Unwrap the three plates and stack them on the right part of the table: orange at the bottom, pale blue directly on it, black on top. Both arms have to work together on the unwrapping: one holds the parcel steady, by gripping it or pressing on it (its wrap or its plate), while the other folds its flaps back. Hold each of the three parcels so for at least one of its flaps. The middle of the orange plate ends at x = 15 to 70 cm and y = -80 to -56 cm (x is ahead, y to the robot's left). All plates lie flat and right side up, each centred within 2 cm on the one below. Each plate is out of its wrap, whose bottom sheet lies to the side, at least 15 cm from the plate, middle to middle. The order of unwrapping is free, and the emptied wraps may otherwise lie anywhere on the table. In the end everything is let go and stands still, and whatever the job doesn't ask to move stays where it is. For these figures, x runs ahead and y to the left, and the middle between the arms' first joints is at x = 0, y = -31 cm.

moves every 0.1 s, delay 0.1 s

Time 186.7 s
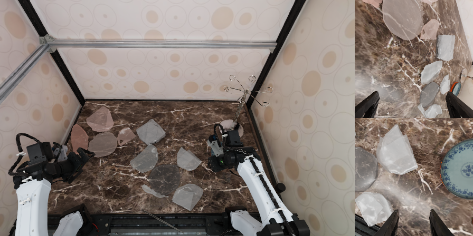C551 R543689335475592531590509543039 L407681330525578558558440555094

R476503495506501498500 L490494505501495500500
R474504494507501498500 L495495504
R465504489508498498500 L497495503
R475502496507500499500 L498496502
R476502498507502500500 L498496502
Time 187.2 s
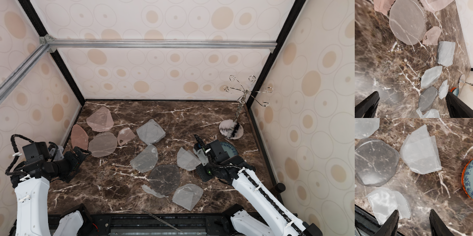C551 R529688327474590534584504554039 L406680331524578558556440557094

R473503497508501500500 L498496502
R463503490509497500500 L498497501
R473502496508500501500 L499498501
R473502498509501502500
R470503496509500502500
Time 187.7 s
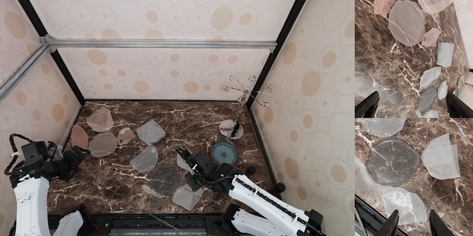C551 R520688322472588538579499561039 L405679332523577559556440557094

R460504490510496502500
R469504496508499503500
R470505497508500504500
R466504494509498505500
R458505488509494505500
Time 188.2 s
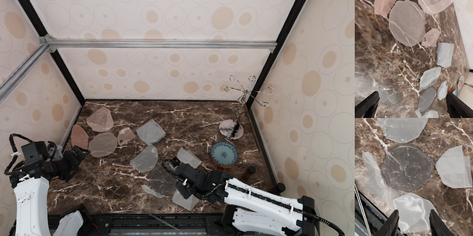C551 R507688315467584542572494569039 L405679332523577559556440557094

R467505493507497504500
R467507494507496506500
R464508491507494506500
R460510485507490506500
R464515486506489503500
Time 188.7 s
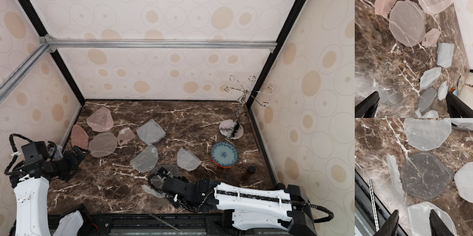C551 R496690308459581542563492577039 L405679332522577559556440557094

R471517490505489502500
R476518493505490500500
R479516493504490500500
R483516494503492497500
R488516496501494496500
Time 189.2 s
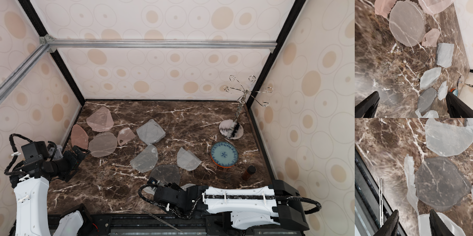C551 R489695304456581539552488584039 L405679332522577559556440557094

R491516497501496495500
R491513498500497495500
R491511498500497495500
R490510498500497495500
R491508498500497496500
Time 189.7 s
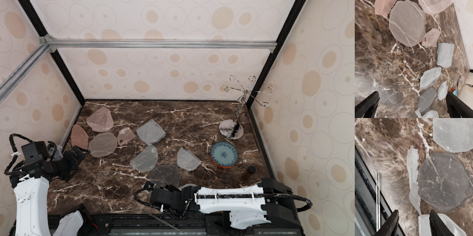C551 R488700303462585537547484587039 L405679332522577559556440557094

R492506498501498498500
R493504499
R492503499
R492502500
R492502500
R492502500
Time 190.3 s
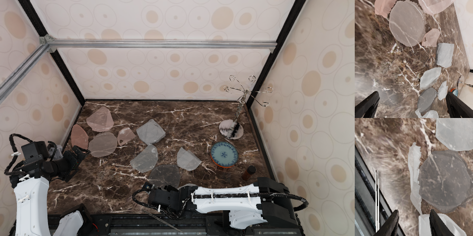C551 R488701303464586536546483587039 L405679332522577559556440557094

R492501500
R493499501
R494498501
R496498502
R498499501
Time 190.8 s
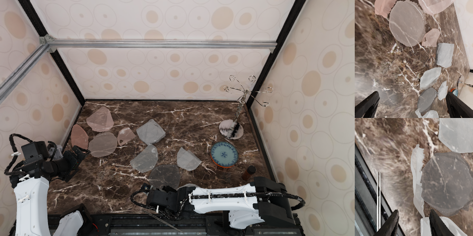C551 R486702302463586536545483588039 L405679332522577559556440557094

hold
hold
hold
hold
R500507505496500501495
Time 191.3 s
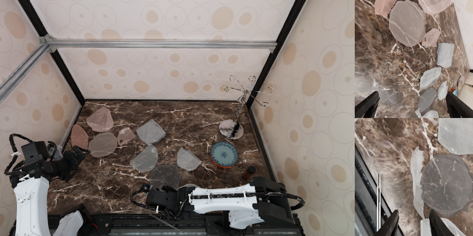C551 R486702303463585537545482587039 L405679332522577559556440557094

R498512508494500502495
R498514508493500502500
R498517505494499501493
R499519500495498500495
R500519499496498499500
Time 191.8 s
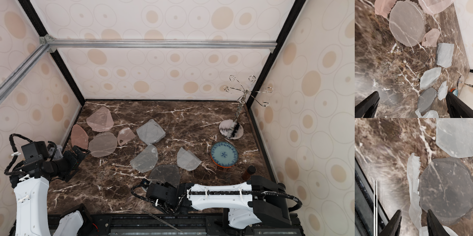C551 R484703306461585534547486587031 L405679332522577559556440557094

R501518499497498499500
R503514499497499499500
R503514499497499499495
R503515500497499499495
R504514500497499498495
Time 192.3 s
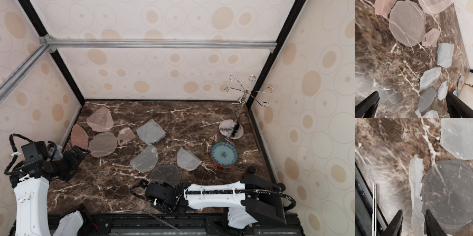C551 R482706306460585533546487588027 L405679332522577559556440557094

R505514499497499498500
R506512498497499499500
R506510498497499499490
R507510498497499498495
R507510498497499498490
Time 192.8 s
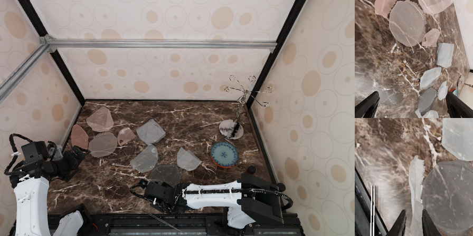C551 R481708307459585533546488588016 L405679332522577559556440557094

R507510497497500498492
R507510498497500498492
R506509498498500498495
R504505498498500499495
R502502499
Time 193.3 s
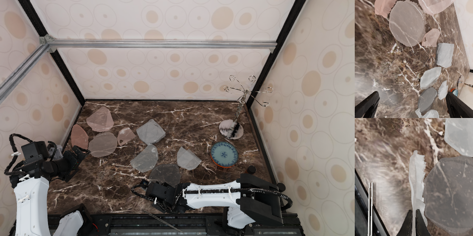C551 R482710307460586532545489588003 L405679332522577559556440557094

R502502499
R502502499
R503502499500500499505
R503502499
R503502499
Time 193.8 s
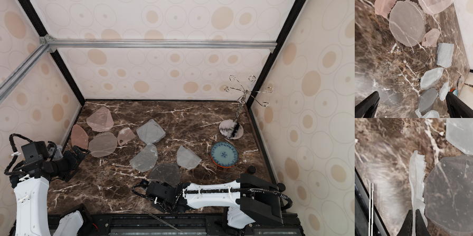C551 R482710307459586531545490589003 L405679332522577559556440557094

R503501499
R503501499
R503501499
R503501500
R503501500
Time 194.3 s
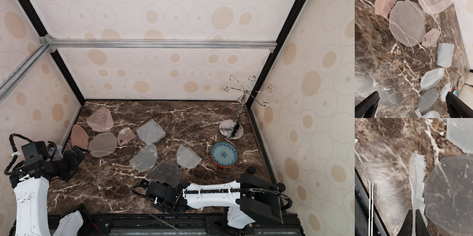C551 R482710307459586531545490589003 L405679332522577559556440557094

R503501500
R503501500
R503501500
hold
hold
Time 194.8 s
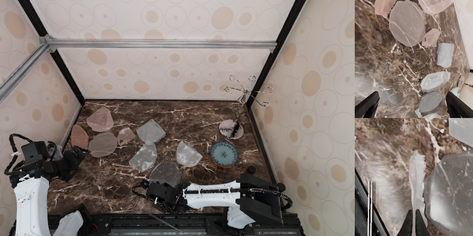C551 R484711306461587530545489589003 L405679332522577559556440557094

R497497501
R495496502
R480494500501499502500
R465493499501498502500
R466493499501498503500
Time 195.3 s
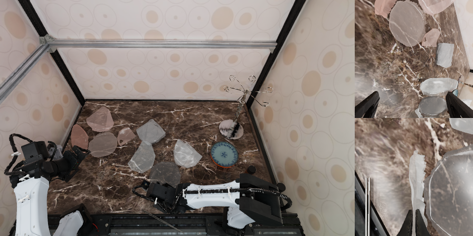C551 R482711306463588530544488589003 L405679332522577559556440557094

R459493496500494503500
R457493495500491504500
R452493494500489504500
R449494491500482504500
R447494490500477503500
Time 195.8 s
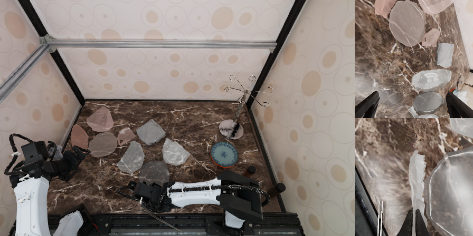C551 R470711306461588528539487591003 L405679332522577559556440557094

R456494491500480503500
R457494492500478504500
R459495492499475503500
R452495495499472503500
R449496496499470503500
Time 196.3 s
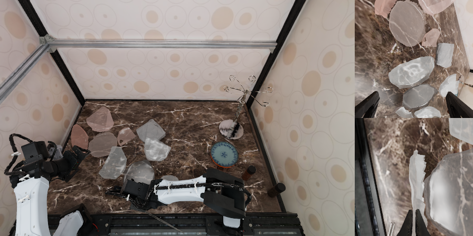C551 R454710304455587517513487598003 L405679332522577559556440557094

R450497498499470502500
R450498498499470501500
R462500496499475501500
R466501495499479501500
R469500495498483500500
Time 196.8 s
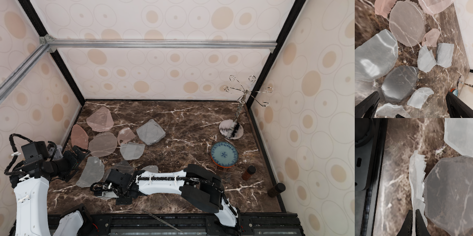C551 R437710305451587504485487598003 L405679332522577559556440557094

R466500497498486501500
R470502497498488501500
R482502497498491500500
R484501497498493500500
R484502497498495501500
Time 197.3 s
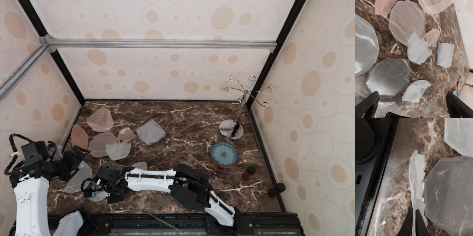C551 R428709305451587499474487596003 L405679332522577559556440557094

R483503498498495501500
R484503497498496501500
R484503497498496501500
R485503496498496501500
R484503496498496501500
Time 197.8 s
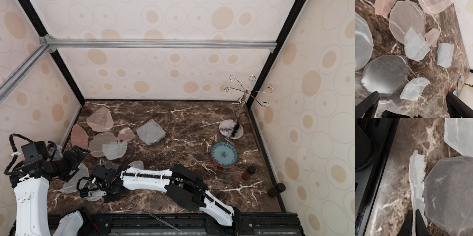C551 R424709306452588498472487595003 L405679332522577559556440557094

R487504496498496501500
R490504496497497501500
R493504496497497501500
R493503495498497502500
R493503495498497502500
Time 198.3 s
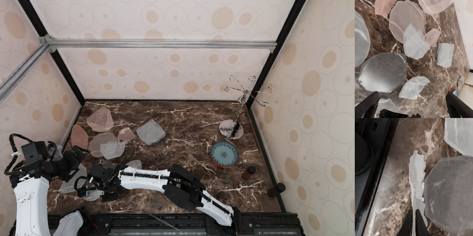C551 R422709306452588498472487595003 L405679332522577559556440557094

R493503495498497502500
R493503497498497502500
R494503498
R497502499
R499502499
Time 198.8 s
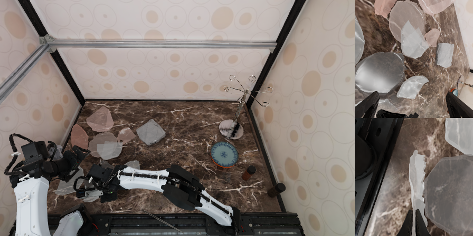C551 R420710305450587495470488595003 L405679332522577559556440557094

R500502500
R501502500
R501502500
R501502500
R501502500
R501502501
R501502500
R501502500
R501502500
R501502501500501499525
R501502501500501499525
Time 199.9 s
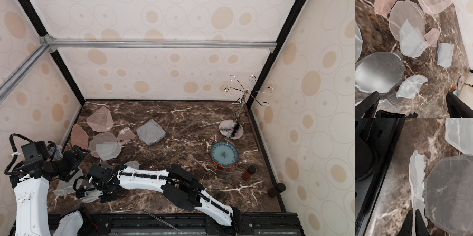C551 R420710305450586494469489594007 L405679332522577559556440557094

R502498501500501499516 L508500511499501503500
R502490501 L516500523499503505500
R503482502 L521500534499504508500
R504477502501501503500 L516499540501501510500
R506472502501501503500 L512498541502499511500
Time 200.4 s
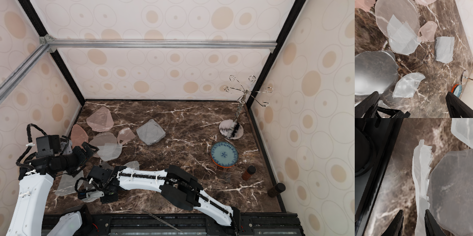C551 R422713305453588493469491595026 L413680337525580555563444553094

R509466502501500504500 L511498541502498511500
R512458503501500504500 L512495543503499511500
R512452504502500505500 L513496543503499511500
R517454502502500506500 L515499542503500511500
R525461498501500505500 L516499541503501511500
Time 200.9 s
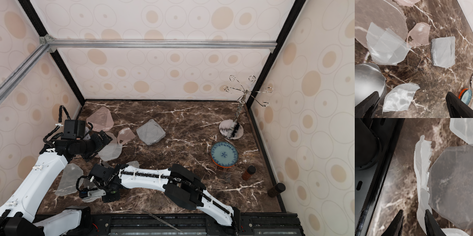C551 R425708305454589493469491595026 L423681354519584552574453549094

R530468496501500504500 L516499540503501511500
R532469495502500506500 L515499540503502511500
R534469495502500507500 L516500539502502512500
R537469495502500508500 L516502539502502512500
R522470499503500509500 L510501527502501509500
